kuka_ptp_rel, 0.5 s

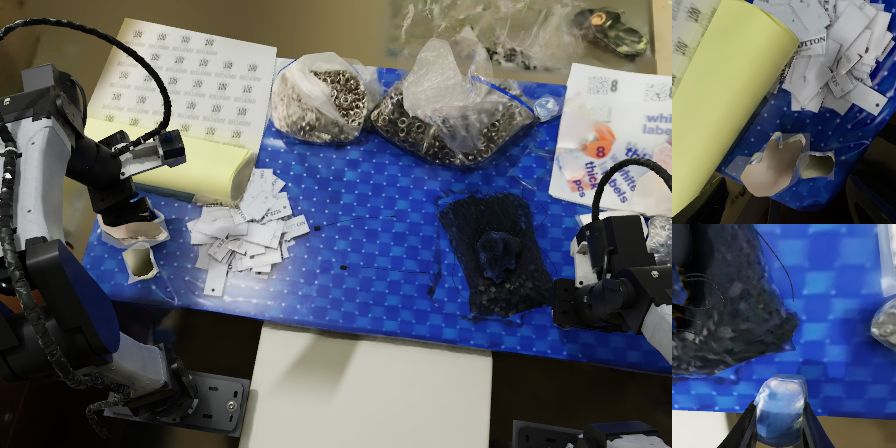R joints 12 74 41 -50 0 12, 210 -266 62, 12 2 -99, 1 -100 -2, 31. L joints 26 93 76 -72 15 86, 280 400 142, 13 -22 -97, -87 -50 0, 85. Camera -15 56 900, 35 6 -93, 14 -99 -1

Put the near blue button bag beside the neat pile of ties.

R: PTP_REL {A1 1.04, A2 2.69, A3 -7.42, A4 8.06, A5 0.38, A6 0.29}
R: GRIP(0.0)
L: GRIP(85.0)
